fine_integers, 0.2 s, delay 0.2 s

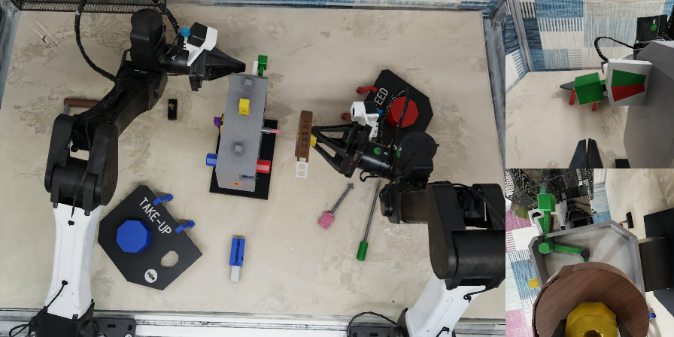R 375 -133 132, 36 93 -5, -18 2 -98, 36. L 515 26 144, -10 -100 -1, -100 10 0, 0. Camera 33 -11 1002, 30 0 -95, 3 -100 1
37502,-13253,13171,-15586,4389,-1504,3593,51466,2562,14381,11468,-12665,11333,0

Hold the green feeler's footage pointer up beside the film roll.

37504,-11402,13050,-15497,4007,-1684,0,51465,2562,14382,11467,-12665,11334,0
